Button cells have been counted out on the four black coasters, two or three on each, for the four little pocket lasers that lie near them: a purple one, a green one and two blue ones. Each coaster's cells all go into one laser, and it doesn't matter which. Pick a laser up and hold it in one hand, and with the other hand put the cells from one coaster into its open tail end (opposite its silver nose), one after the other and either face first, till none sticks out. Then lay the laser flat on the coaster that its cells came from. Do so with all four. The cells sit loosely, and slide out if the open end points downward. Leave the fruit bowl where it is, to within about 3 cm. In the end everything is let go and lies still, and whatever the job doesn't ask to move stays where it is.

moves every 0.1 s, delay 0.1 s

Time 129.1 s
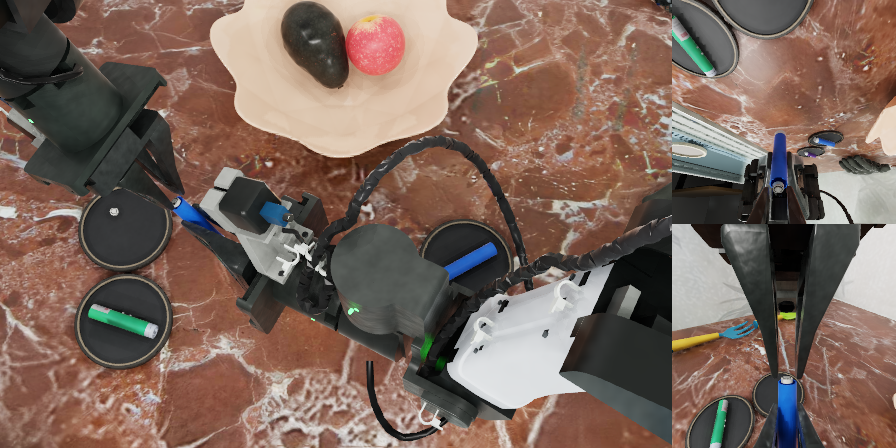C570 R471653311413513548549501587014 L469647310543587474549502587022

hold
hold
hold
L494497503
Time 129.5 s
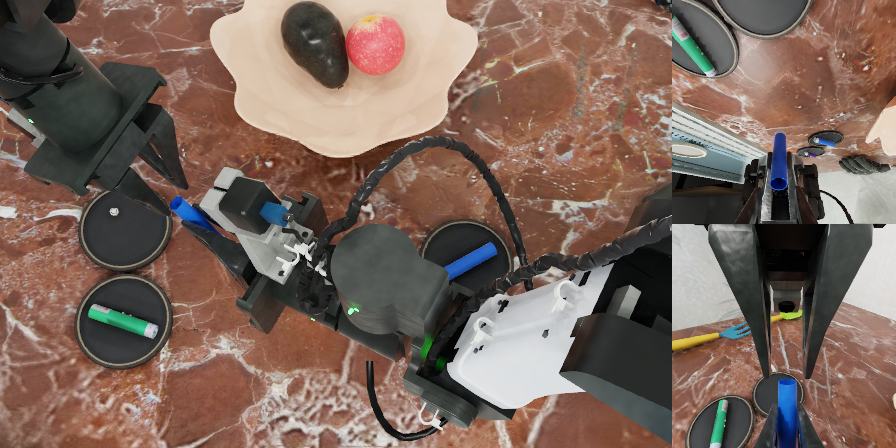C570 R471653311413513548549501587014 L468647310543587474549502587023

L489494506
L479496511501501503500
L471498517503501506500
L467518517506502513500
L465537516508503520500
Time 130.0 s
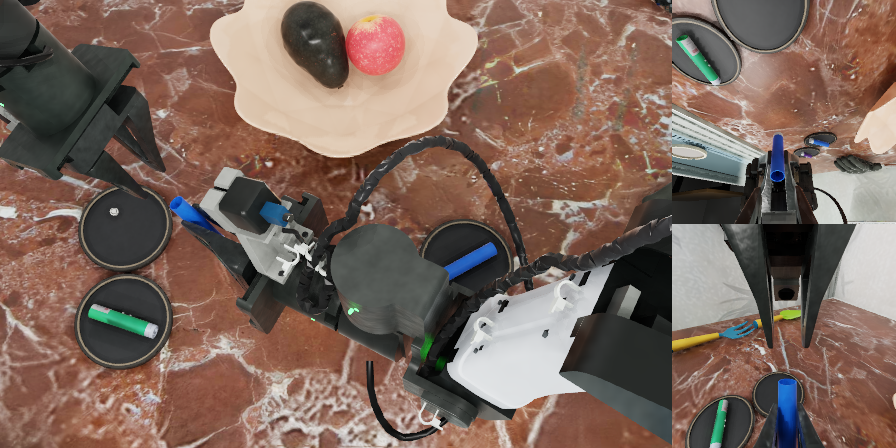C570 R471653311413512548549501587014 L462645314541589478548500588023

L462558518512503528500
L458570523517503533500
L461570527519503532500
L467564531520502528500
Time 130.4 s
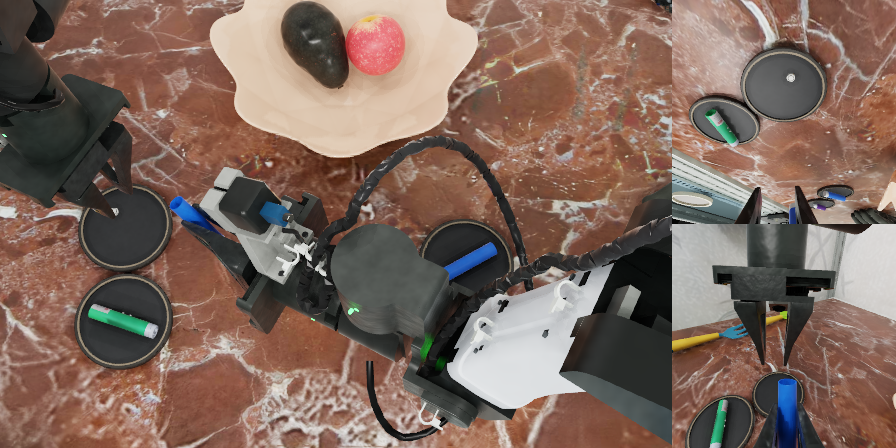C570 R471653311413512548549501587014 L452664314516597484551506586023

L477548530516501520500
L485537525512500513500
L491523521508499508500
L494515516506499505500
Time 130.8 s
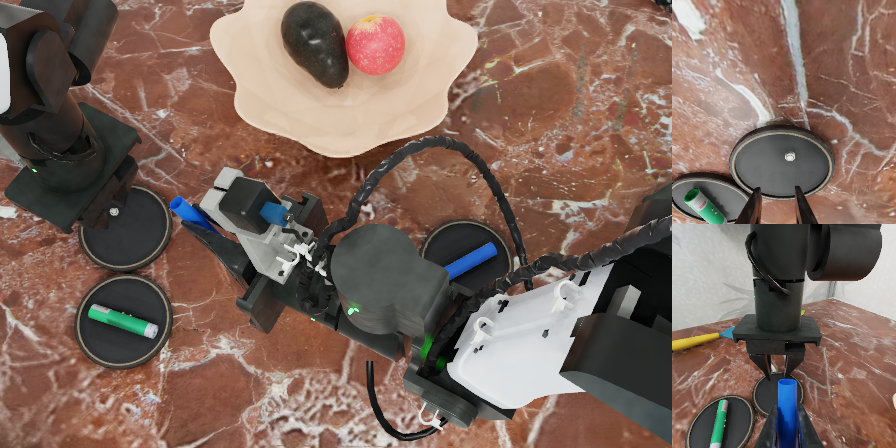C570 R471653311413512548549501587014 L447676319503600494551503586023

L495512511504500504500
L495511507502500504500
L494513504501500504500
L494513503500500505500
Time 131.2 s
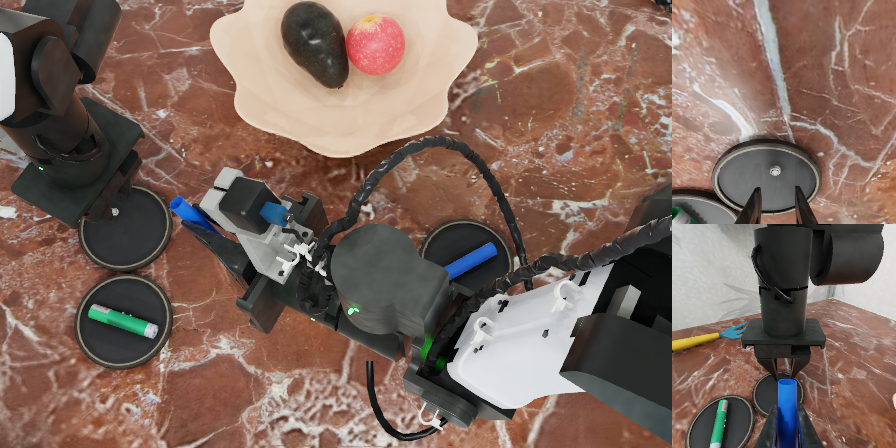C570 R471653311413512548549501587014 L448677321503600497551500586023

L494513501500500505500
L494512501500500504500
L494510501500500504500
L495509502500500504500
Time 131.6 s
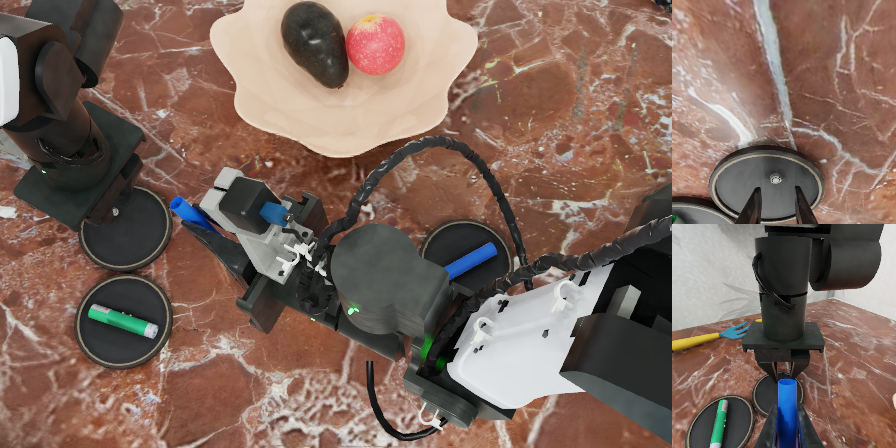C570 R471653311413512548549501587014 L447679321503600497551501586023

L495508502501500504500
L495508502500500504500
L494508501500500504500
L495506501500500504500
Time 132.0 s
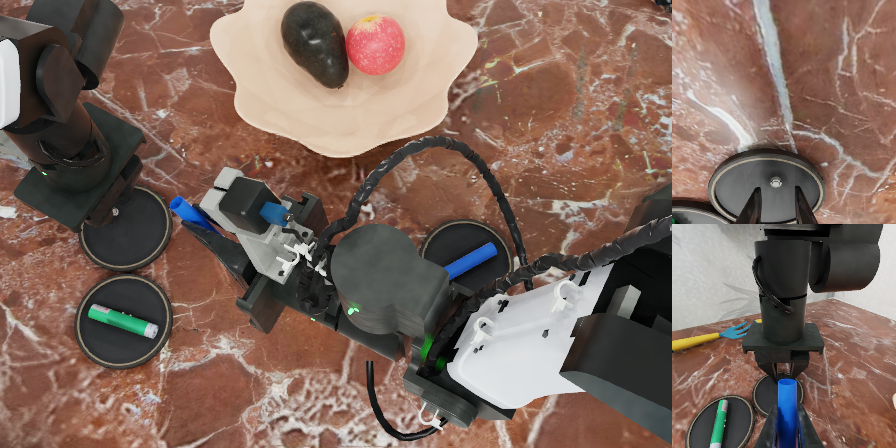C570 R471653311413512548549501587014 L447680321502600497551502586023

L497504501
L498501501
hold
hold
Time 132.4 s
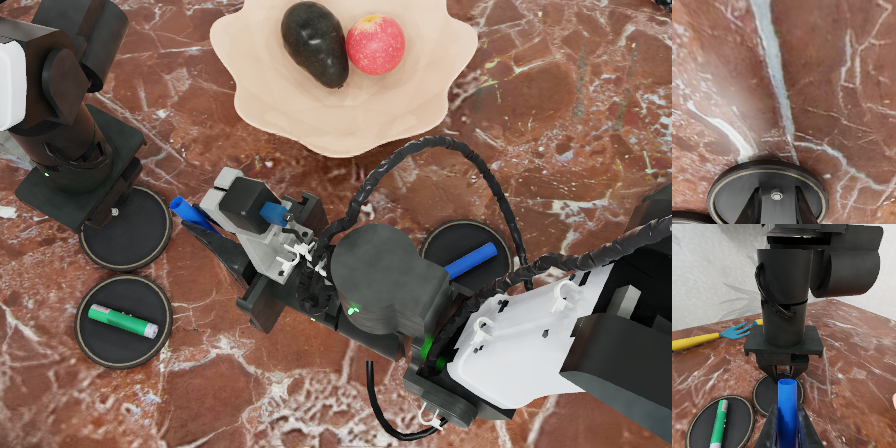C570 R471653311413512548549501587014 L446681321499600498551502586023

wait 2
L500502499
L500503499
L501502499500500499484
L501501500500500499484
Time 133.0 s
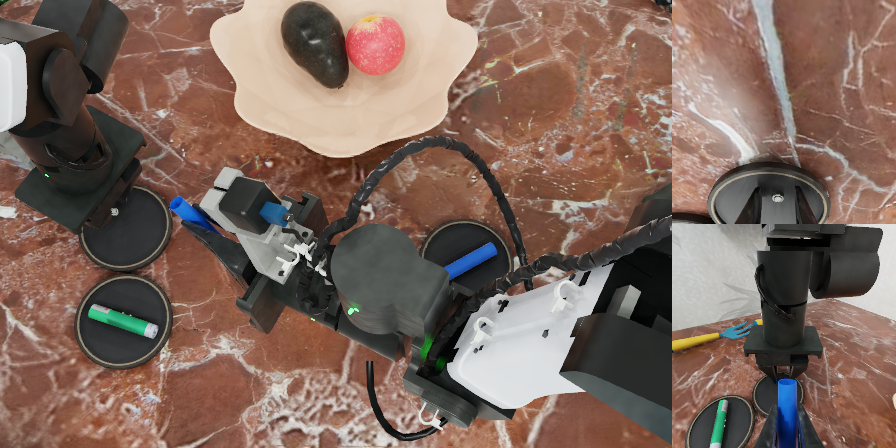C570 R471653311413512548549501587014 L446681322499600499551502586015

L500501498499500500492
L500501497
L500495497
L499488497
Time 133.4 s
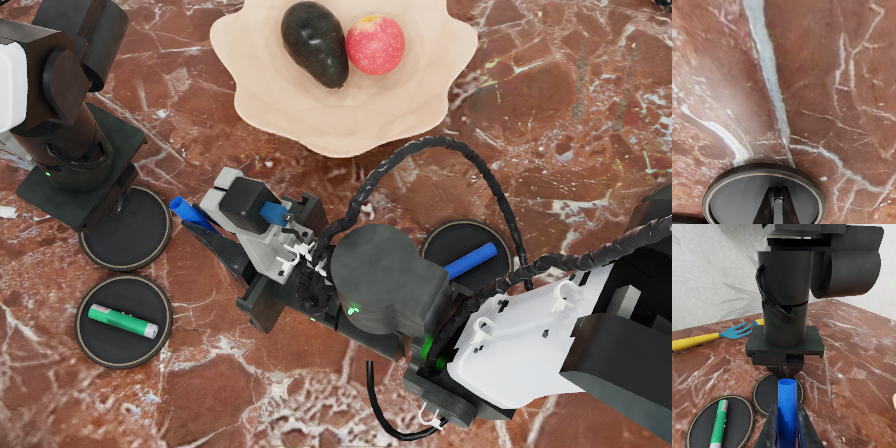C570 R471653311413512548549501587014 L446681322499600499551501586006

L503469495497500497500
L507450494496499494500
L520430494494499484500
L530418489490499476500
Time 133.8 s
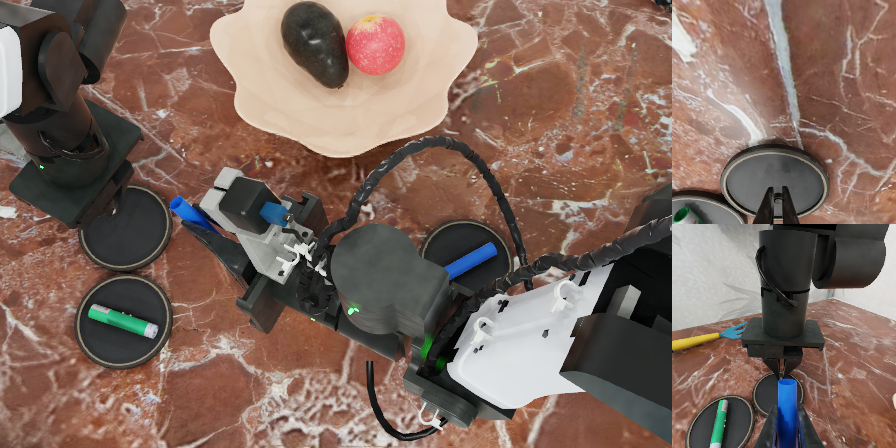C570 R471653311413512548549501587014 L449669322505600494551503586006

L534418479485499471500
L535421472482499469500
L533436468482500472500
L533449469484500475500
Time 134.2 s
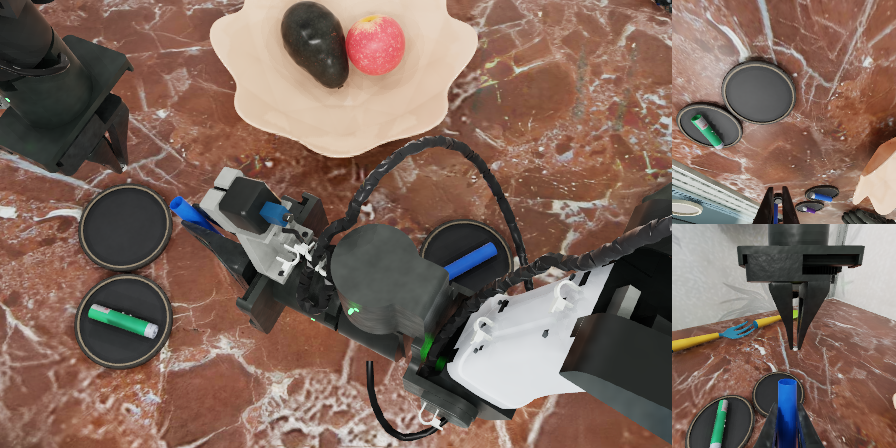C570 R471653311413512548549501587014 L457650319526595484550501587006

L532473471488500481500
L532491474492500486500
L528501481496500490500
L523503486498499492500
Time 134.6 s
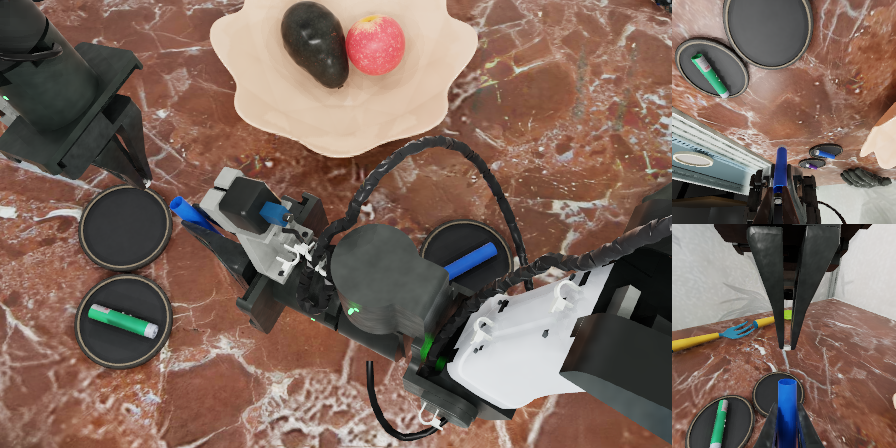C570 R471653311413513548549501587014 L465649310536588470551508586006

L515496497502498493500
L511491501504498493500
R500497500 L511488501503498493500
R500497500 L510488500503499493500
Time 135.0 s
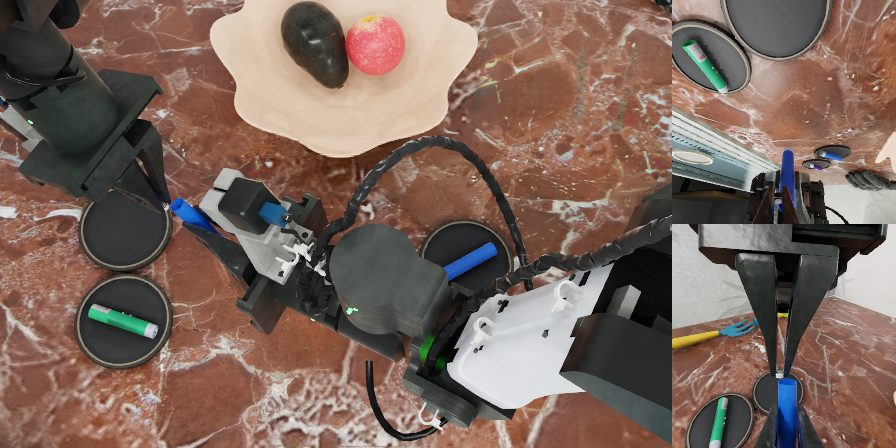C570 R471653311413514548549501587014 L465651310537589471550507586006

R500497500 L510487499502499493500
R500497500 L510487499502499493500
R500497500 L509489498502499494500
R500498500 L506492498501500496500
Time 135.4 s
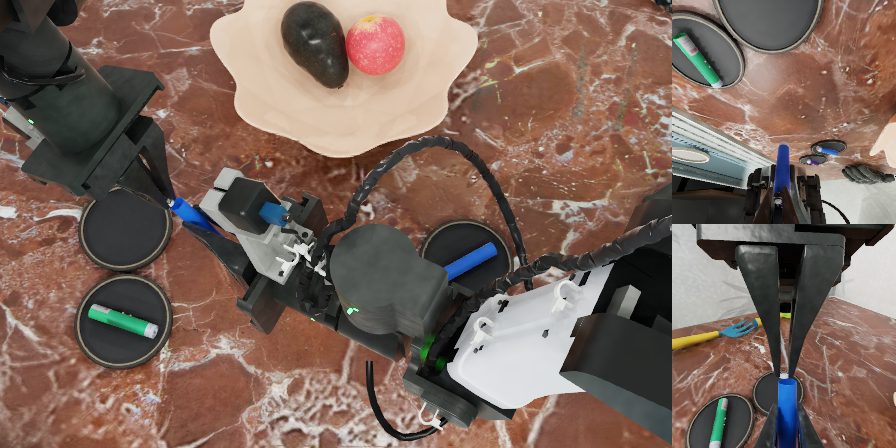C570 R471653311413513548549501587014 L468648310541587473550503587006

L501497500
hold
L498501501
L498501500
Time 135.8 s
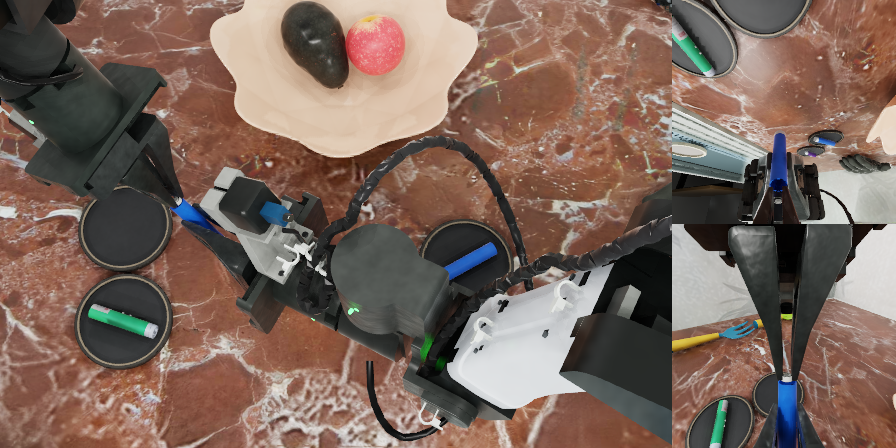C570 R471653311413512548549501587014 L469647310543586474550502587006

L498502500
L498501500
L498501500
L498501500
L499501500
hold
L499501500
L498501500500500501517
L499501500500500501517
L499501500500500501511
hold
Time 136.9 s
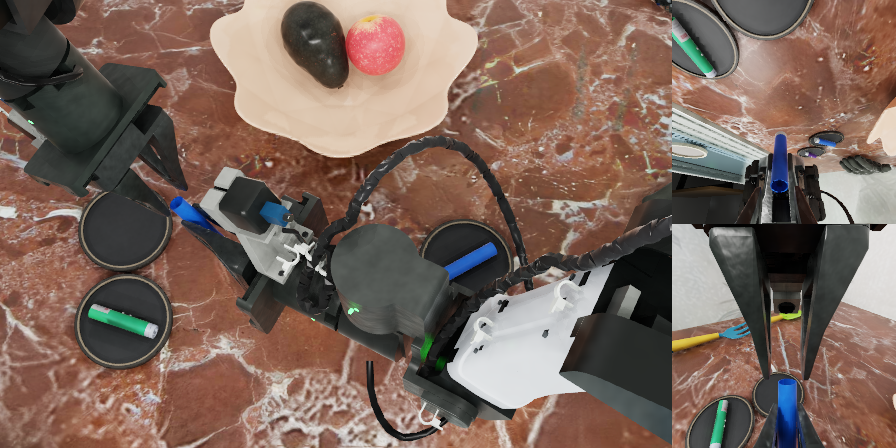C570 R471653311413512548549501587014 L468647310542587474550502587023

hold
hold
L494497504
L487493507
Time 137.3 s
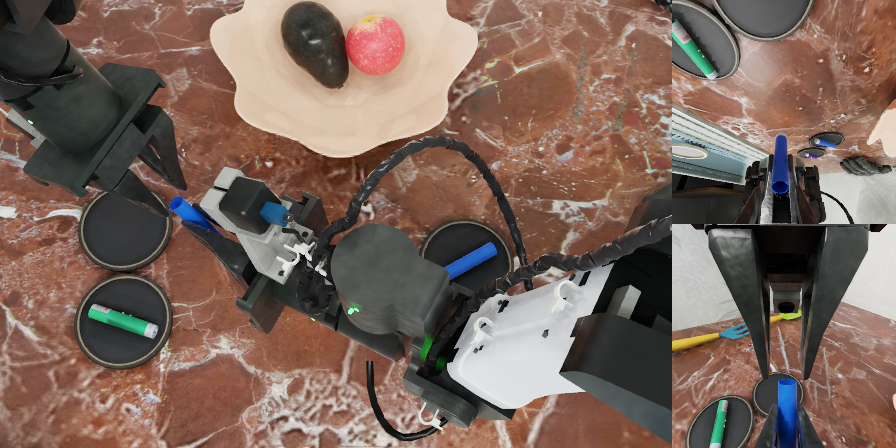C570 R471653311413512548549501587014 L468647310542587473550503587023

L481489512
L477487514
L483491508
L491496502
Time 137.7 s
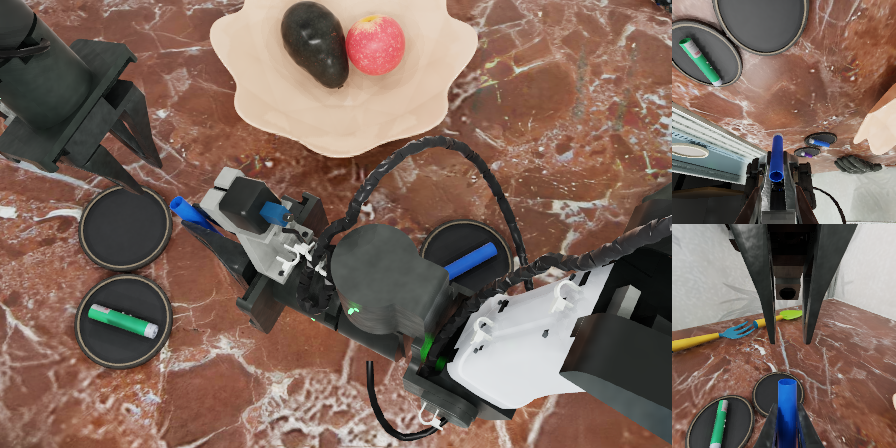C570 R471653311413512548549501587014 L462644314542587475549501587023

L497499498
hold
hold
hold
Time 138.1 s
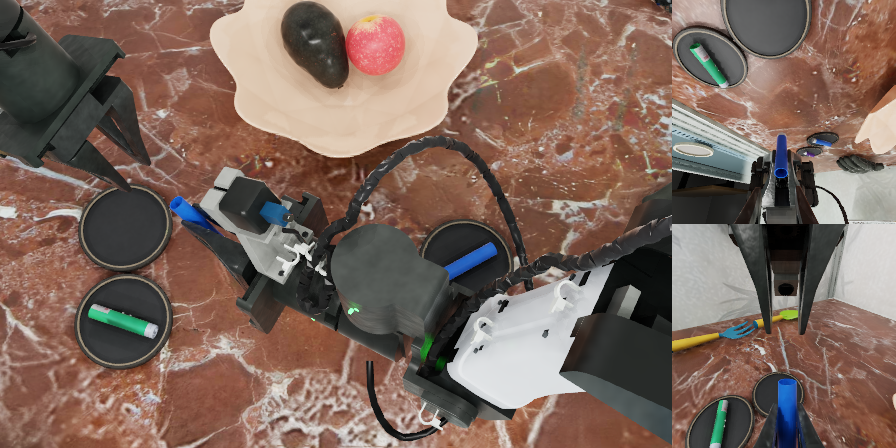C570 R471653311413512548549501587014 L462644313542587473550502587023

L499500502
hold
hold
hold
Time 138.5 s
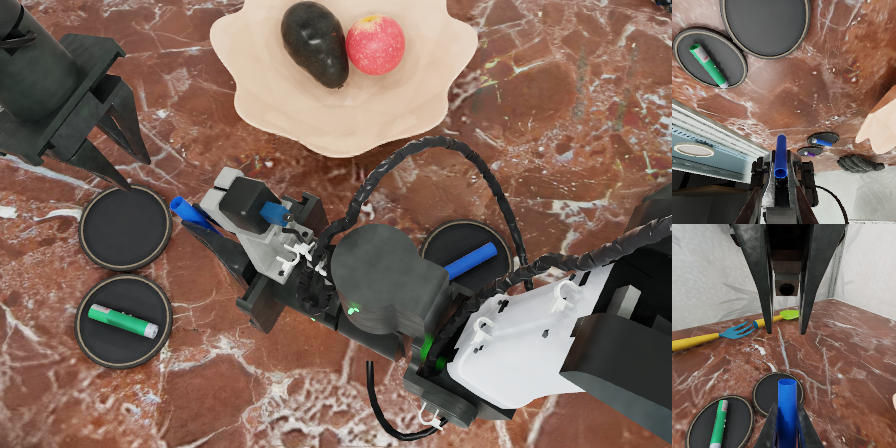C570 R471653311413512548549501587014 L461644314542587473550502587023

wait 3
L491500499501498503500
L483500499502495505500
R496503501498500496500 L461500497504490512500
R492506503496500491500 L444499494506485518500
R482513507490500481500 L429497491508481524500
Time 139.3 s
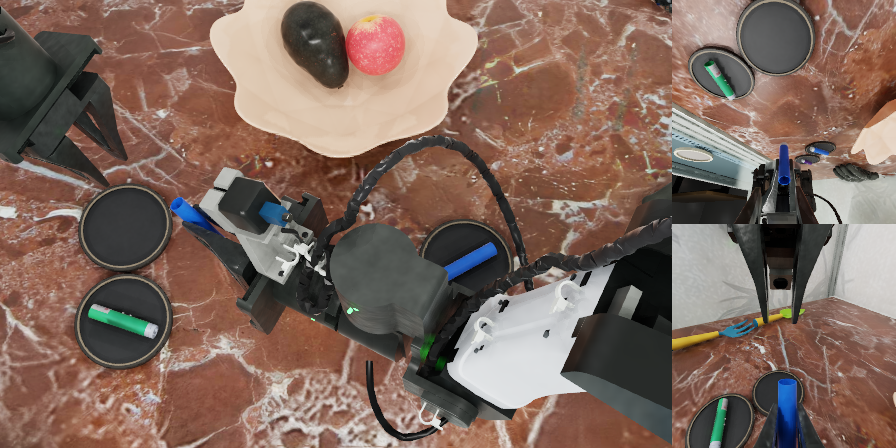C570 R470654311414518548549501587014 L449644314535592480540505592023

R473518510486499473500 L422497491509479528500
R469528511481499464500 L421500492508480529500
R472542507477499457500 L423502494508480529500
R477556502474499451500 L438503497506485524500
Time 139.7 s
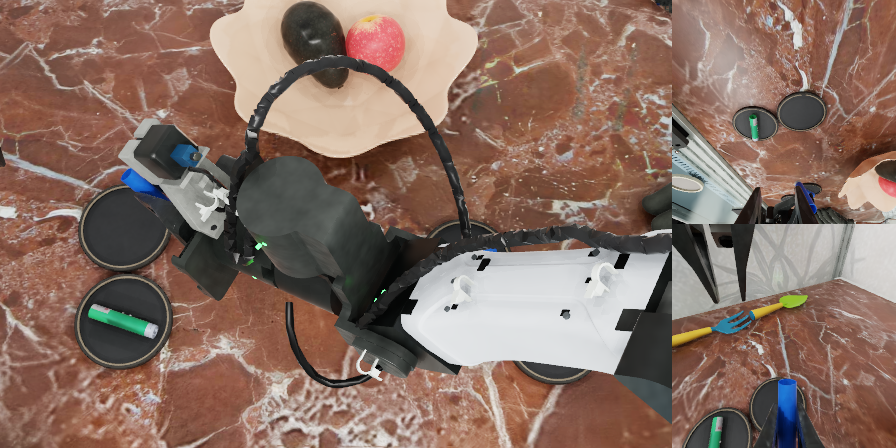C570 R458648318418537545549501587014 L428643312516598491520505598023

R483573499472499446500 L453502498506489519500
R493588495472500446500 L473502501505494512500
R503590492474500449500 L486501501504497508500
R514579489479500459500 L493500501504498505500
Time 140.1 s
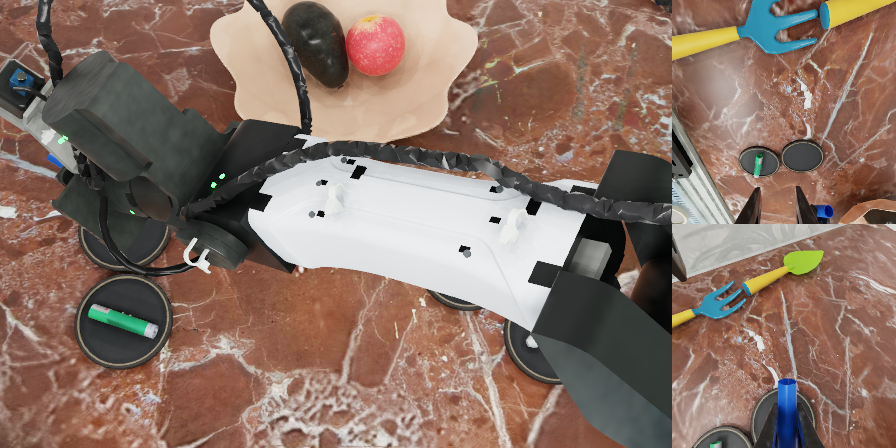C570 R444659323438572532548502588014 L418644312503600494512505599023

R519565488483500468500 L496500501504498504500
R522546486488500477500 L497500501504498503500
R518531489492501485500 L497500501503499503500
R514523491495501490500 L498499501503499502500
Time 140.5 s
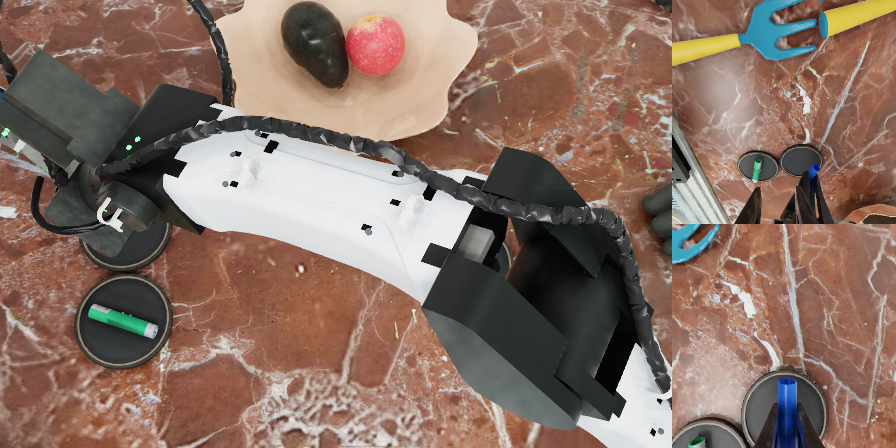C570 R447670321456587523548502588014 L417644312501600496510503599023

R510519493496501492500
R507518494497500493500
R507517494497500494500
R505516496498500495500
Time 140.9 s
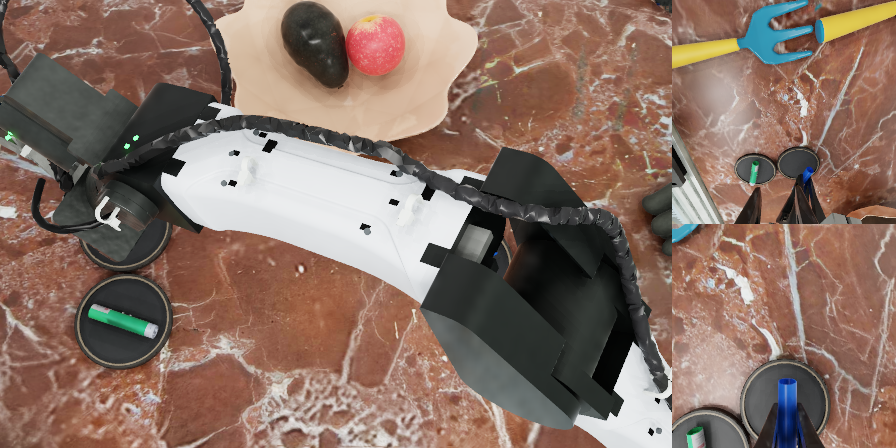C570 R448671321458588521548502588014 L416644313500600498510502600023

R503513496498500496500
R502509497
R500503499
R499498501
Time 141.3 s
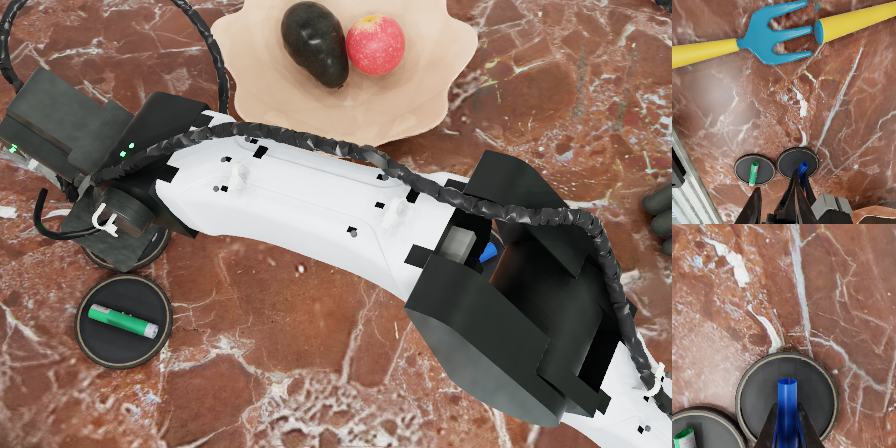C570 R449675319462590519548502587014 L416644313500600498510502600023

R498496501
R499497501
R499498501
hold
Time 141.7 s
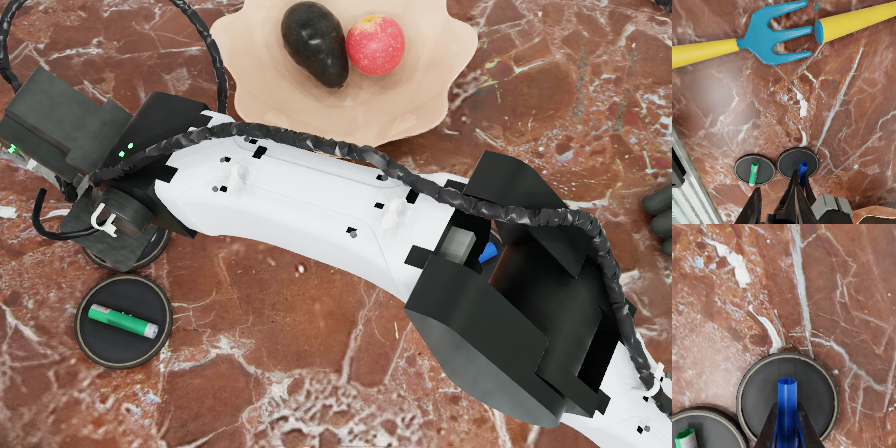C570 R449675319462590520548502587014 L416644313500600498510502600023

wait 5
R499502502500500499500
R498506502499500497500
R499510502499500497500
R503516499498500496500
R507519497498500495500
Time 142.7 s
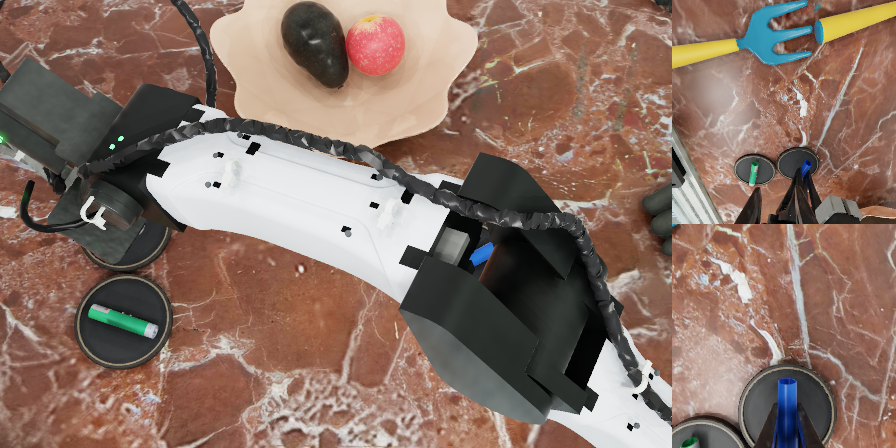C570 R447674321461590520548501587014 L416644313500600498510502600023

R506518497498500496500
R505516498498500497500
R505515498499500497500
R505514498
